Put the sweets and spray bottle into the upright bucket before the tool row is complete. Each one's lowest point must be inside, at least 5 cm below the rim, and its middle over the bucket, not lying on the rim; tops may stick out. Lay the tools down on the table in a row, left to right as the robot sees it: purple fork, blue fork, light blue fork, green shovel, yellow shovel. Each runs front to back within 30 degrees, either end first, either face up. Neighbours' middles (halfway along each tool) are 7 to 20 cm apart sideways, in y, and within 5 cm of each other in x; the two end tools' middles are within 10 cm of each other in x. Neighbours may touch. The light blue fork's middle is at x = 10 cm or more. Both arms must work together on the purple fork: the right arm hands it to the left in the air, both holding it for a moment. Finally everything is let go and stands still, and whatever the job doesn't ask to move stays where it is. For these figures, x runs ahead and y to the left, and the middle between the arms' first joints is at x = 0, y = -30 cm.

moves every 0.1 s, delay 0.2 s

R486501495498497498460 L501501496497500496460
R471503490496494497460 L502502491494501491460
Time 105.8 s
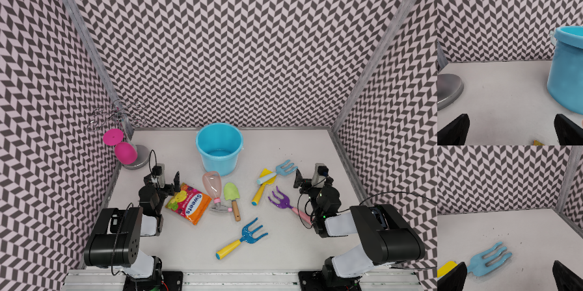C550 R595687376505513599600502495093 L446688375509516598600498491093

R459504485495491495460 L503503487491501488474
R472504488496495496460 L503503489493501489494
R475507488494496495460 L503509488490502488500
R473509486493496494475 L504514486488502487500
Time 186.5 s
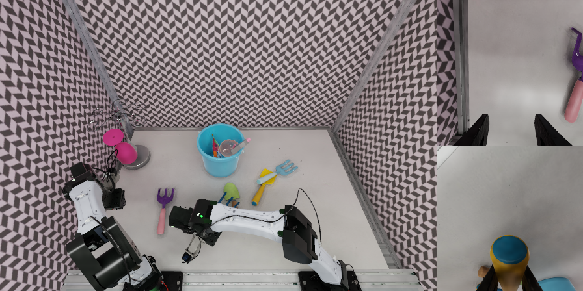C550 R488702318499598520413490548026 L403689338498597524600500510051

R457493525505471508490
R457496525504471508490
R456499523504470508490
R465510516503476507490
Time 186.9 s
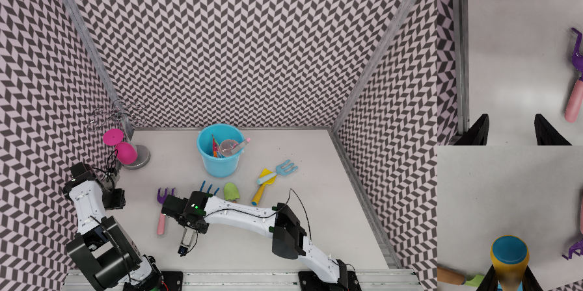C550 R477701326489597522405483526026 L403689338498597524600500510051

R475517509502482505490
R484520503501488504490
R485518502500492504490
R487517500500494504490
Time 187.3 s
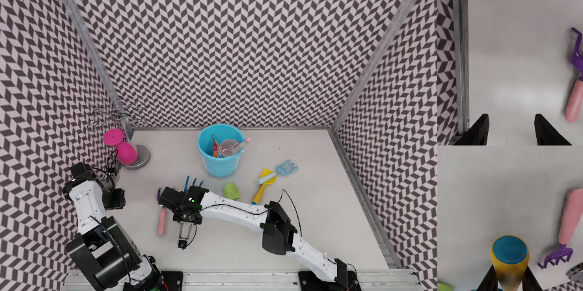C550 R469705332481596522402479506026 L403689338498597524600500510051

R489513500500497504490
R491511500500498504490
R492508500500499504490
R492507500500499504490
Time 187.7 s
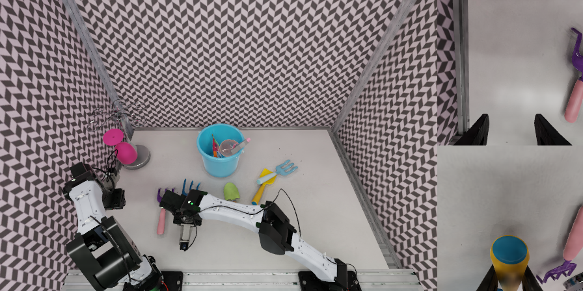C550 R468712332480596520402479500026 L403689338498597524600500510051

R492506499500499503490
R492505500500499503490
R493505500500499503490
R494504500
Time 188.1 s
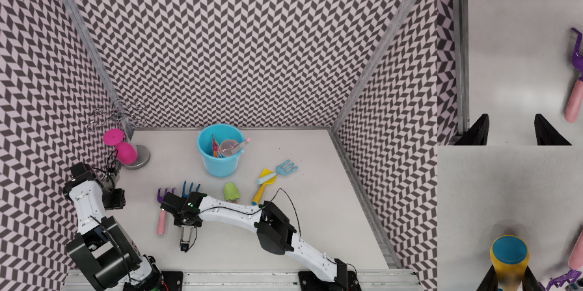C550 R468715332479596521402479500026 L403689338498597524600500510051

R495503499
R495501499
R495501499
R496501499
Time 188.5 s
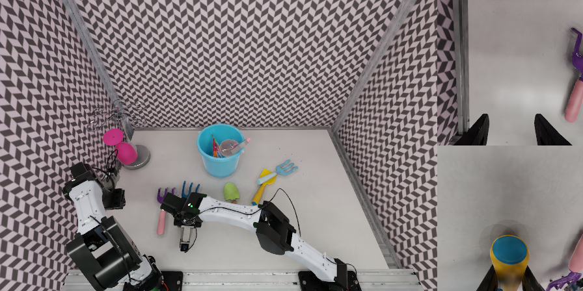C550 R467716332478595521402478499026 L404689338498597524600500510051

R496500499
R496500499
R496499499
R496499499
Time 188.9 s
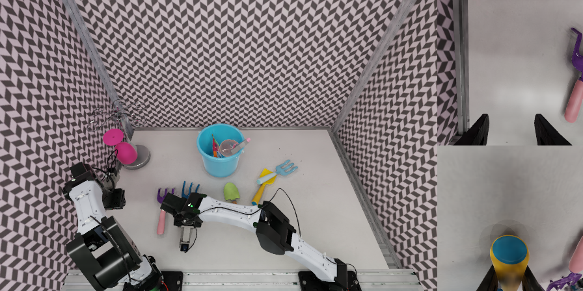C550 R467716332478595521402478499026 L404689338498597524600500510051

R496499499
R495499499
R496499499
R496499499
R496499499
R496500499
R496500499
R496499499
R497500499
R497500499
R497500499
R497499499
R497499499
R497499499
R497499500
R498499500
R498499500499500501527
R498499499499500501527
R497499499499500501523
R497499499
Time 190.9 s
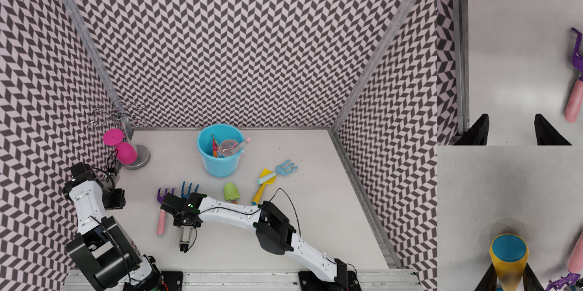C550 R467716332478595520403477499051 L404689338498597524600500510051

R497499499
R497499499
R498476500500501502500
R499454500500502502500
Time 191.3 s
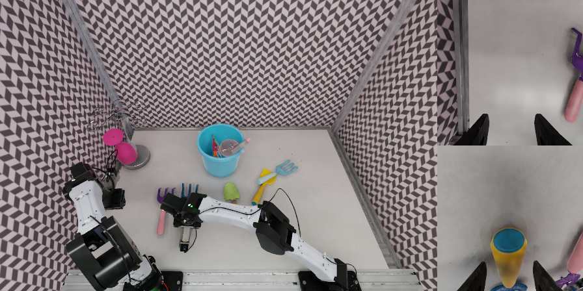C550 R467716332477595520403477499051 L404689338498597524600500510051

R505453503499510503507
R513465504497518504507
R525485503494525501500
R528484505495529503500
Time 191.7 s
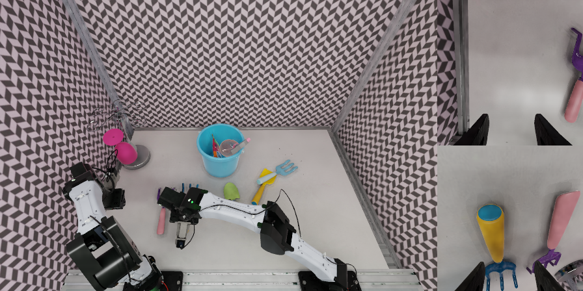C550 R465707333474594522404473502056 L404689338498597524600500510051

R523474509497531507500
R520467510499531509500
R516465511499532511500
R516468511499532510500
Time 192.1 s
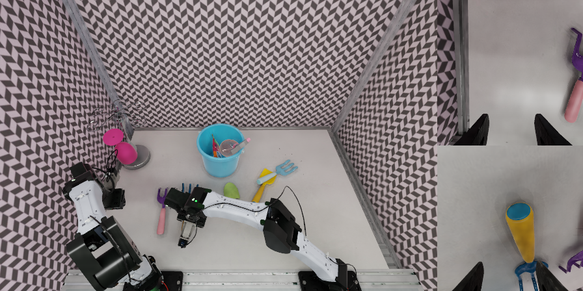C550 R474709333483597520406478527057 L404689338498597524600500510051

R517473511499532510500
R518474511499532509500
R519475510499532509500
R518473510499532510500
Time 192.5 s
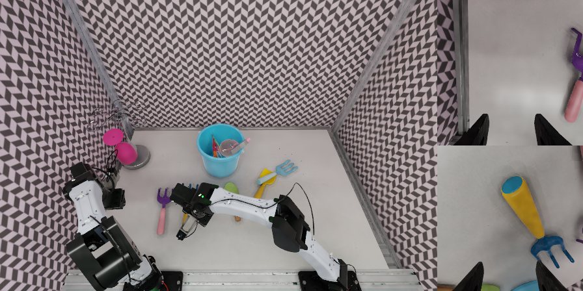C550 R480705335485596523419475553057 L404689338498597524600500510051

R519473510499532509500
R518472510499532509500
R519473510499532509500
R522475508499532508500
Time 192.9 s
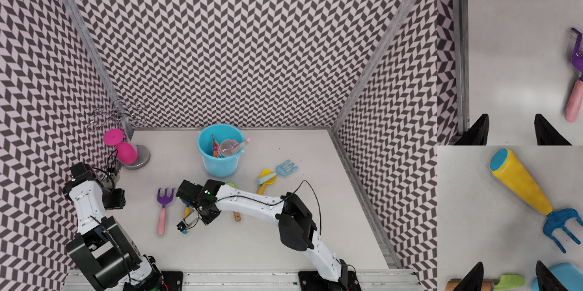C550 R486703338487596524439474574057 L404689338498597524600500510051

R523476508498532508500
R522475508498532508500
R522475508498532508500
R523476507498532508500
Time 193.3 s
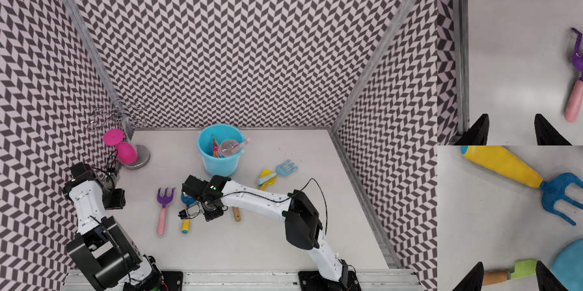C550 R492700341490596524467474591057 L404689338498597524600500510051

R523477506498532507500
R523477506498532507500
R523477506499532507500
R524477505499532507500
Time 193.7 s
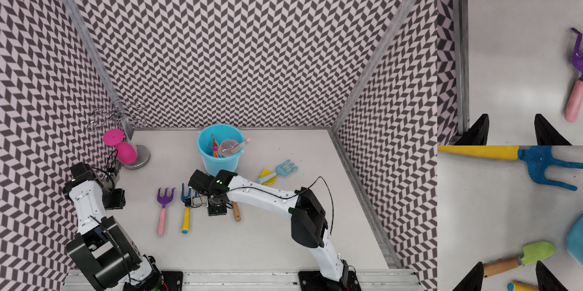C550 R498698343493597524492476597057 L404689338498597524600500510051

R524477505498532507500
R523476506498532508500
R523477506498532508500
R523478504498531507500
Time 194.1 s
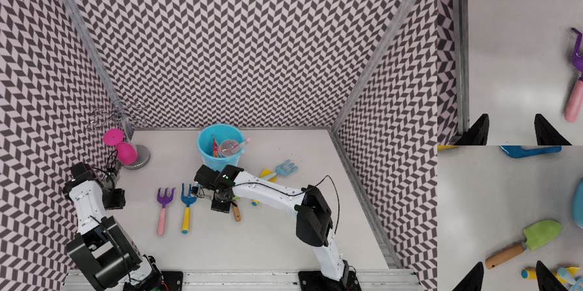C550 R504696345496597522522479595057 L404689338498597524600500510051

R523478501498531507500
R523479499498531507500
R528481489498530507500
R531482480499529507500
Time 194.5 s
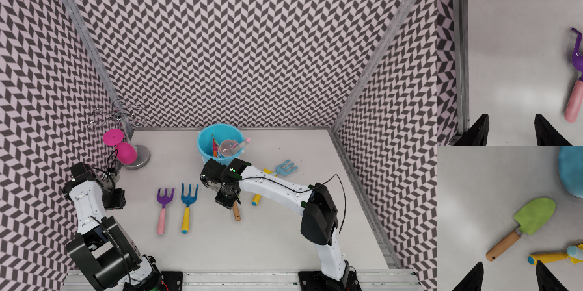C550 R511693347499598521549482585057 L404689338498597524600500510051

R536485482501530507500
R536487492503531508500
R535490503505532508500
R535494510505532507500
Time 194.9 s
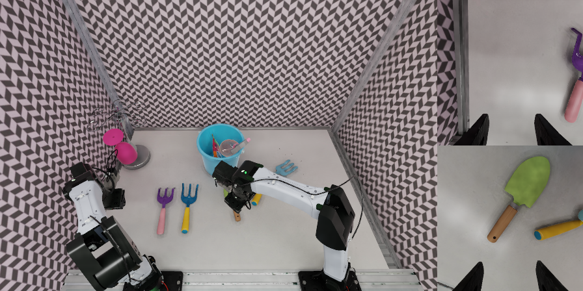C550 R522692342503599516570486570057 L404689338498597524600500510051

R534494511506532506500
R535494511507531506500
R535493512507531505500
R536493513508531505500
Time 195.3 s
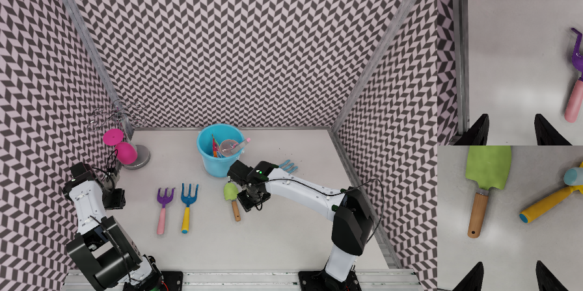C550 R535694343505599516588488546057 L404689338498597524600500510051

R533494516508531505500
R532495516508531504500
R529495520507530504500
R527495522507530503500
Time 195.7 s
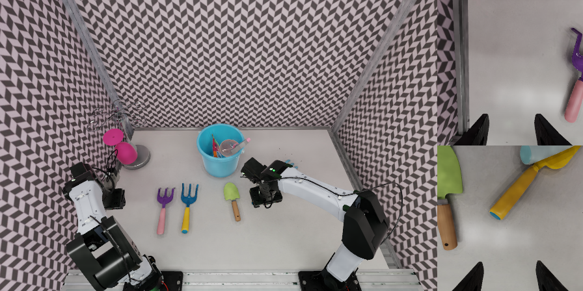C550 R546696345508598515598490517057 L404689338498597524600500510051

R524495524507530503500
R522497525507530502500
R518499529506530502500
R515501533506531501500
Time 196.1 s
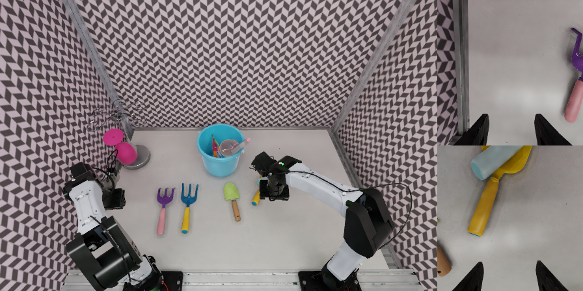C550 R555697351510598515599492488057 L404689338498597524600500510051

R511500539506531501500
R509498540507531501500
R507497542506531501500
R507498541505531500500
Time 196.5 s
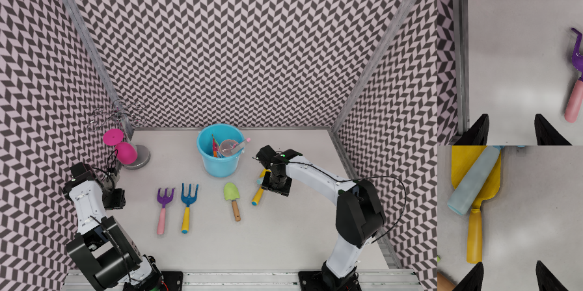C550 R559699360512598513591494460057 L404689338498597524600500510051

R506498538504529500500
R507499531503526499500
R507497524502522499500
R506495515502516498500
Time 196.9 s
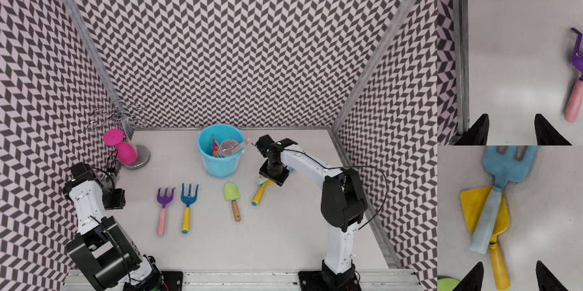C550 R559701374513598512575498434057 L404689338498597524600500510051

R506495512501514498500
R506495510501512498500
R506496512501512498500
R507497510501511498500
